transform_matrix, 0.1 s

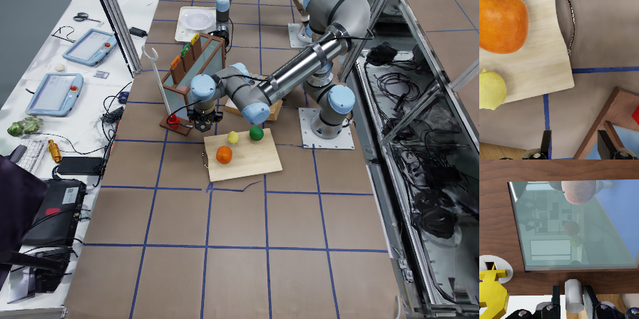R 531 -30 101, -8 100 0, 0 0 -100, 26. L 581 479 169, 7 -30 -95, 100 1 7, 46. Camera 457 1128 1017, -2 -49 -87, -100 -2 4
right matrix: 0.997 -0.003 -0.079 0.531 0.079 0.004 0.997 -0.030 -0.003 -1.000 0.005 0.101; gripper: 0.026
left matrix: 0.012 0.997 0.074 0.581 0.953 0.011 -0.302 0.479 -0.302 0.074 -0.950 0.169; gripper: 0.046

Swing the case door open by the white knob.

right matrix: 0.997 -0.001 -0.081 0.531 0.081 0.002 0.997 -0.030 -0.001 -1.000 0.002 0.101; gripper: 0.025
left matrix: -0.264 0.941 0.209 0.687 0.804 0.335 -0.491 0.461 -0.532 0.039 -0.846 0.186
